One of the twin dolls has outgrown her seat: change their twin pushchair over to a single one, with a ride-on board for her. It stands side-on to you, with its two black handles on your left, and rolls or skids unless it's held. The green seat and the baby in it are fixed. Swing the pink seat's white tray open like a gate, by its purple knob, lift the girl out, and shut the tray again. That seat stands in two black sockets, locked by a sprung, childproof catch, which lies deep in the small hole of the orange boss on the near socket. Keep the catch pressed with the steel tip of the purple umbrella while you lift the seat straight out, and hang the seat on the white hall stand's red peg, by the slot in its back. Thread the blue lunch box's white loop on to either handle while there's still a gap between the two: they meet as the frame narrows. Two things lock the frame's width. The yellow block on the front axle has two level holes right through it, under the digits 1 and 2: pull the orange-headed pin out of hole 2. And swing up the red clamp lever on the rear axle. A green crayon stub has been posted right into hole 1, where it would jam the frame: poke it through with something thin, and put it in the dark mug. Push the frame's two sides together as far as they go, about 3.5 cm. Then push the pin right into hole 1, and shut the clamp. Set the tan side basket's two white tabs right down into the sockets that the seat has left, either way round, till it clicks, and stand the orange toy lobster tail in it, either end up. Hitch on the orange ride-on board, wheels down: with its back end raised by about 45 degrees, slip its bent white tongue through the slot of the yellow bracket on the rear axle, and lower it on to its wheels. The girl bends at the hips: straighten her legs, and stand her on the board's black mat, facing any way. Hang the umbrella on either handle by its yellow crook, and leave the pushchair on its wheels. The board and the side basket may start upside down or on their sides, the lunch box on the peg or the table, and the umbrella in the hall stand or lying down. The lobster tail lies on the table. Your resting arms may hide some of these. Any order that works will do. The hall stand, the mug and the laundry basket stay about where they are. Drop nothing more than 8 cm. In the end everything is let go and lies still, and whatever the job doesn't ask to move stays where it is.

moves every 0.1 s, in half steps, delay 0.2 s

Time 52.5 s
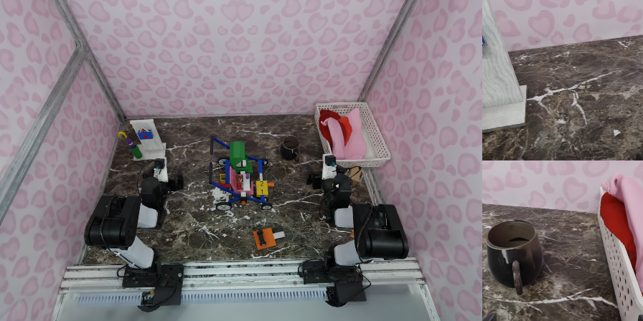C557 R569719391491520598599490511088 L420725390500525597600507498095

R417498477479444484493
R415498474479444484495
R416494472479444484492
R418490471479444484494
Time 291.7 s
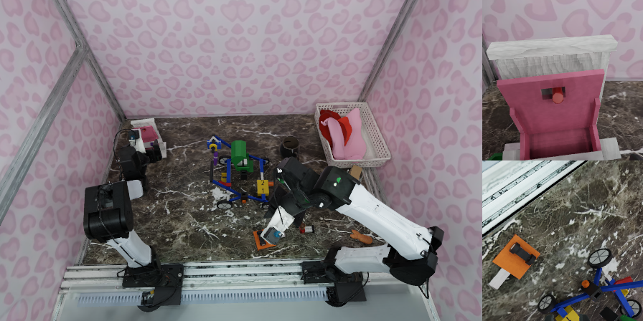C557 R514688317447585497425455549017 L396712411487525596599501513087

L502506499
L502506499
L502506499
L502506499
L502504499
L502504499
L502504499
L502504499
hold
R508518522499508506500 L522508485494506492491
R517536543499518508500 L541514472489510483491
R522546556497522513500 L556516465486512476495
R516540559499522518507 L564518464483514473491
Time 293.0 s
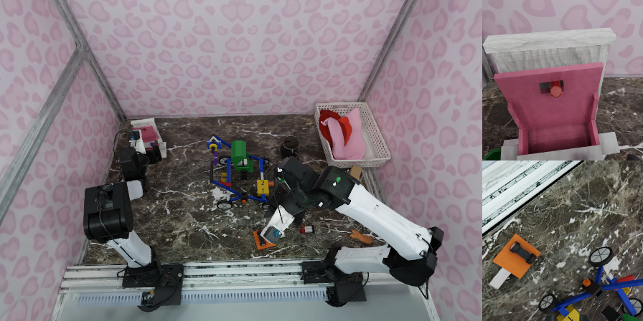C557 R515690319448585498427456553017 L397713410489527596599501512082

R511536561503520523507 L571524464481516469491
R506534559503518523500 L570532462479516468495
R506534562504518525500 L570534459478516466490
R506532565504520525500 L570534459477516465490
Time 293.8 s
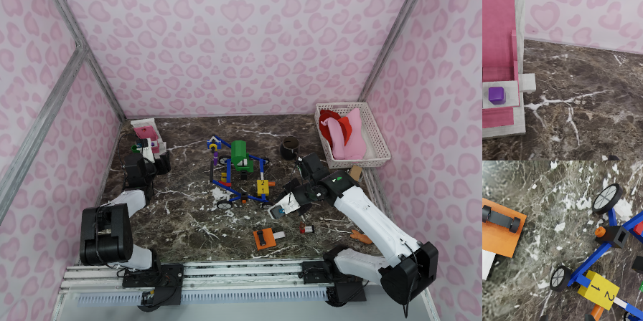C557 R524709339441580512453453575025 L414717398510541591597476500059

R508536571505522522500 L569532455476514468490
R508536573505522522500 L572530455478514466490
R509536572505524522500 L569526458478514466495
R511536574505524522507 L570524456478514466492
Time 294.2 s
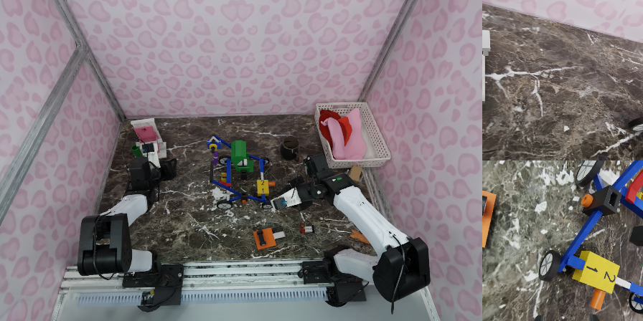C557 R528717349437575520467451580029 L424721392523547586593463496045

R512536575503526523507 L570522456478516466492
R510532576505526522500 L567520456478516469495
R507534576505526522500 L566522457475518466500
R505534576506524521500 L567522456473518460500
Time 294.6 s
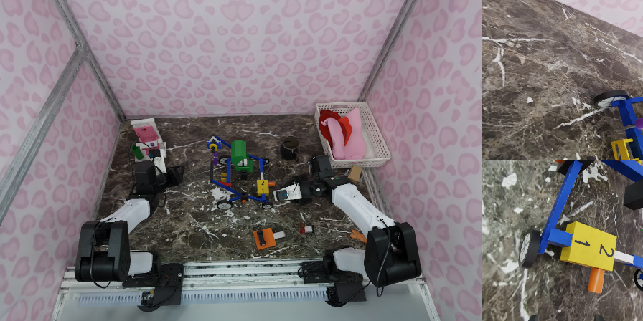C557 R532727361436571529484451586035 L436724385538550578585447493035

R492526563507518518500 L564522459470520457494
R479516548508510514500 L563520460469522455494
R475502533509504511500 L559518465469524455495
R478498523508502509500 L555522466468526454500
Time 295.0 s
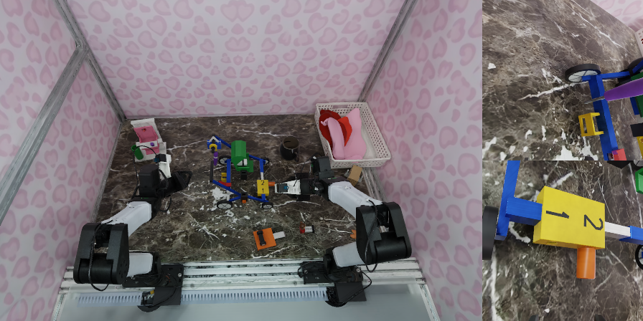C557 R533735370435567536497450587035 L444727379553549569573432492029

R484496513505500506500 L552520469468526454500
R487496506 L549512471471526454500
R488496502 L546506474472524453500
R490498500 L545502476474524454500
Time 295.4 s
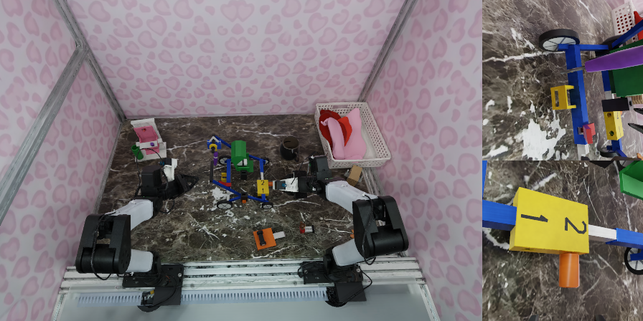C557 R532735373435565539499448585035 L451731375568547556559419496027

R492498499 L545502479475524456500
R492500499 L542502482479522461500
R492500499 L531498488486516470500
R493500498 L528496493491512479500
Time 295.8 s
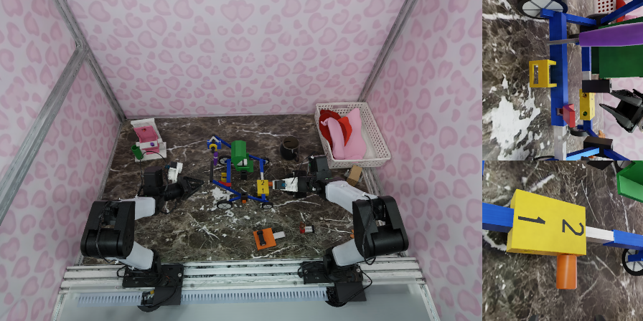C557 R532734373434565539499447585035 L458733372582538543541409503027

R493500498 L526496497496508485500
R493500498 L527502499494508489500
R492500499 L528508500495506491500
R492500499 L523508500495506494500
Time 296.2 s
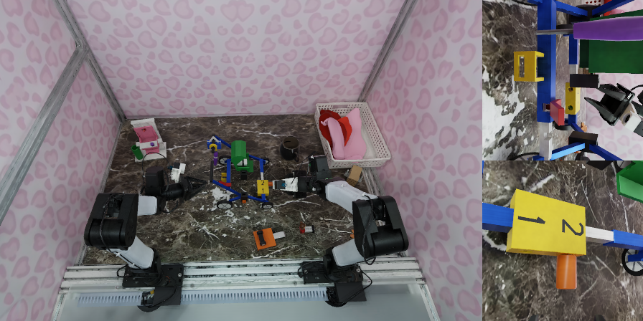C557 R532735373434565539499447585035 L461732371586532539533406505027

R493500498 L520508502496504495500
R493500498 L518508503
R493500498 L515508503
R493500498 L510510502
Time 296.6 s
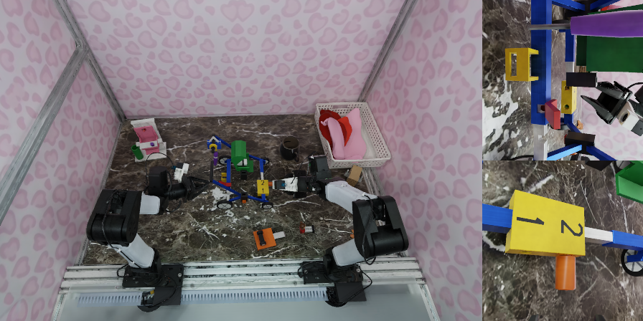C557 R531734373434564539499447585035 L464733372588530537530405505027

R493500498 L505508503
R493500498 L505510503
R496500498 L505510503
L505510503
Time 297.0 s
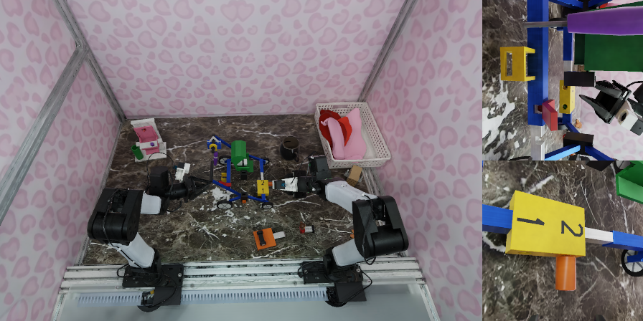C557 R531734373434564539499447585035 L465732372588529537530405505027

L507510502
L507510502
L504510502
L504510502
L504510502
L504510502
L504510502
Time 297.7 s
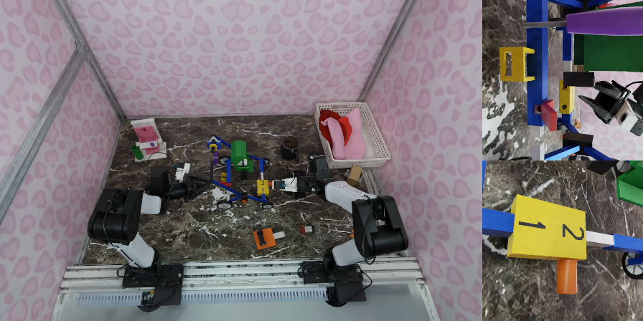C557 R531734373433564539499447585035 L465732372588529537530405505027

L504508502
L504504502
L503500503
L501498504
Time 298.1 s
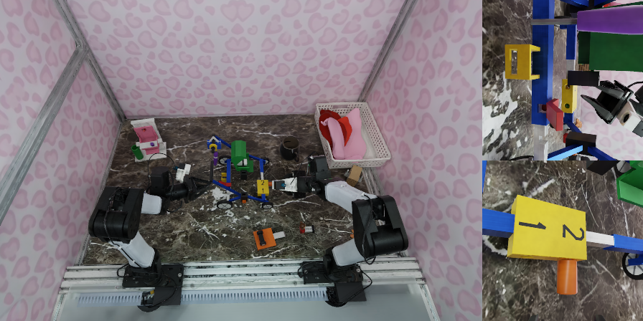C557 R531734373433564539499447585035 L465734371588530536530405507027

L501498504
L501498504
L501498504
L501498504
L501498504
L501498504
L501498504
L500498503
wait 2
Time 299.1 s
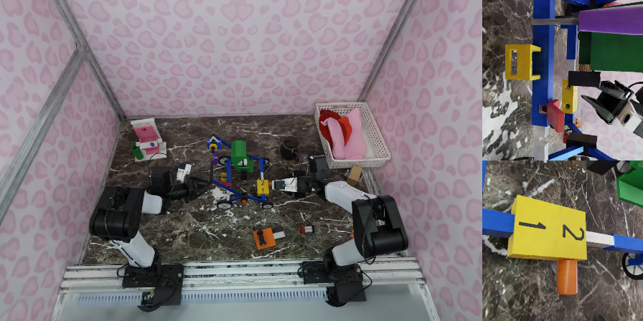C557 R531734373433564539499447585035 L465734371588530536530405507027

R491508505 L511500507
R483516508 L522504511
R477522513 L530506515
R476522514 L529506517
R478518520 L526504520
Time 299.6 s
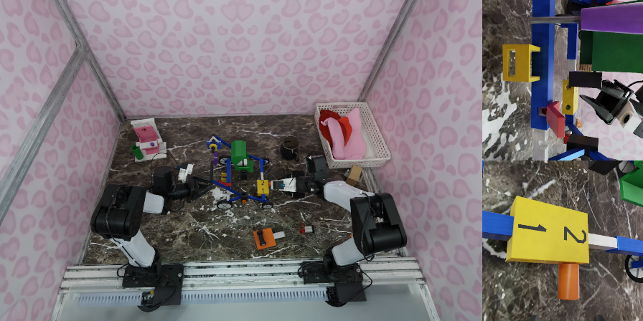C557 R529736373433564537499448586035 L468735372589530535530405507027

R482516522505504496500 L522502521
R488510520505504496500 L515500519
R491506520506504498500 L513498516
R492504522506504498500 L513500513
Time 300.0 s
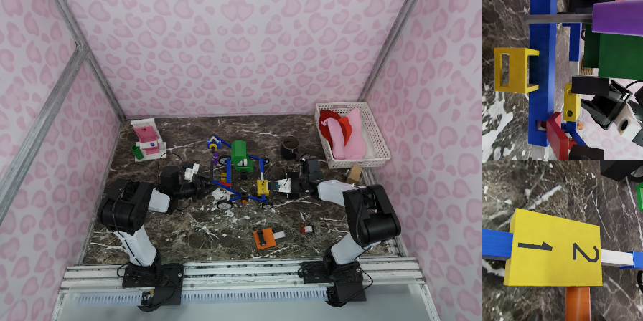C557 R525741374432564536498450587035 L473737374589531534530405507027

R491506520506504498500 L514502512
R489506519505504496500 L512502511
R491504520506504495500 L510500512
R494502521506504495500 L509498511
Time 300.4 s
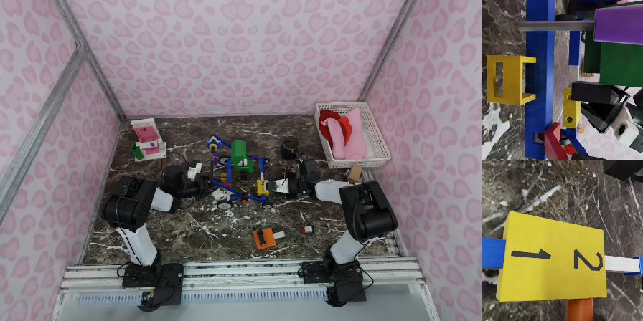C557 R524742375432564536499450586035 L475737375589531535530405507027

R495498519507504497500 L506500508
R498496517506504498500 L504500505
R498494517506504498500 L501500504
R500494516505502496500 L500498503
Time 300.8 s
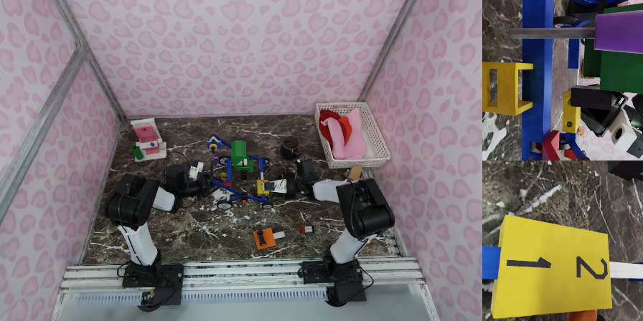C557 R523743375432564536499449586035 L476738376588530535530405507027

R500496513505502496500
R500496513505502496500
R500496513505502496500
R500494513505502496500
R500496513505502496500
R500494513
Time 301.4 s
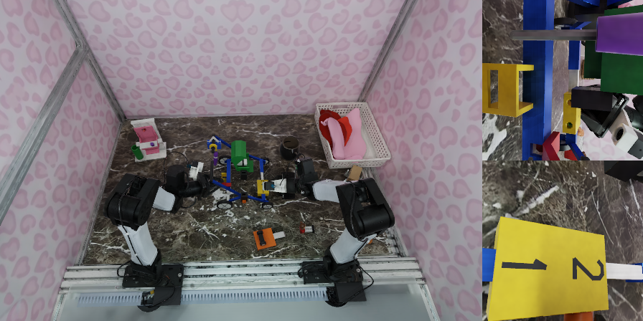C557 R523743376432564537499449586036 L476738376588530536530405507027

R500494513
R499494511
R499494511
R499494511
R499494511
R499492511
R499492511
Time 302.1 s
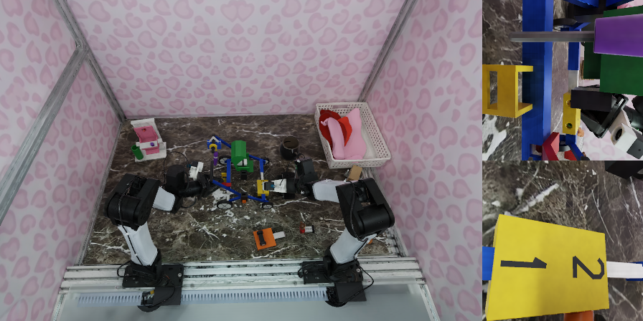C557 R523744376433564537499449586036 L476737376588530536530405507027

R499494508
R501496507
R499496506
R499496506
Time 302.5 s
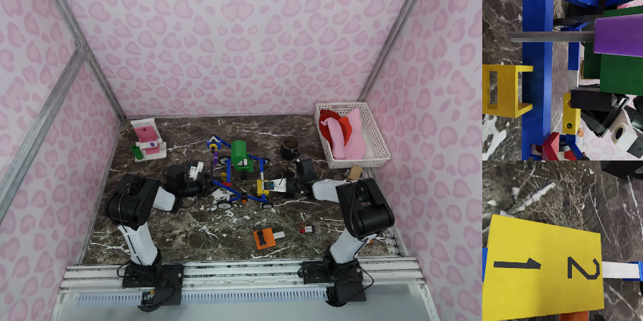C557 R523743377433564538499448585036 L476737376588530536530405507027

R499496506
R499496506
R499496506
R499496506
R498496504
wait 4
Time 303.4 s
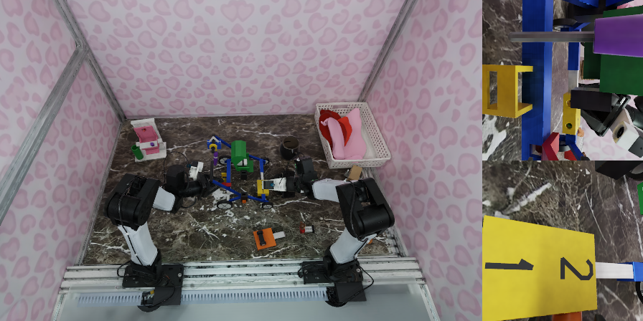C557 R522743377433564539499447585036 L476737376588530536530405507027

R500500500500500500465
R500500500500500500465
R500500500500500500485
R500500500500500500485
R500500500500500500485
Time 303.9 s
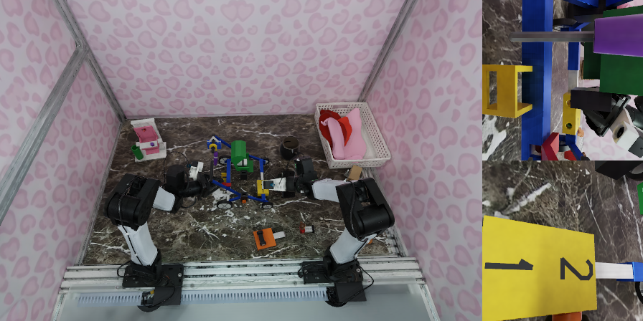C557 R522743377434564539499447585016 L476737376588530536530405507027

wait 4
L497492500
L495484497
L496476495
L498470494
L503468495
L507472497
L513468497
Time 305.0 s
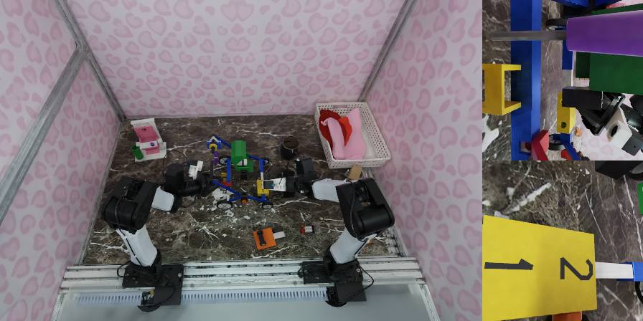C557 R522743377434564539499447585016 L476735376588531536530405507027

L519466498
L523464500
L524466498
L527470499502502496500
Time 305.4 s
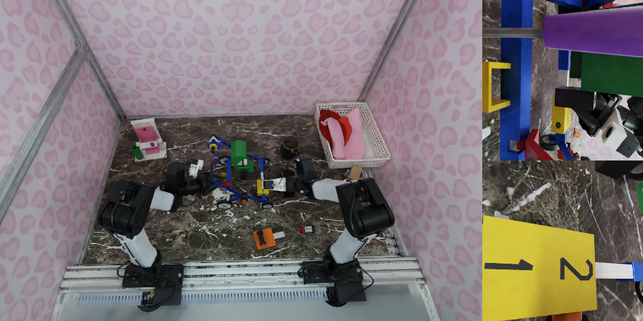C557 R522743377434564539499447585016 L478732376588531537531405508027

L526474497
L520480496
L519480498
L519480498
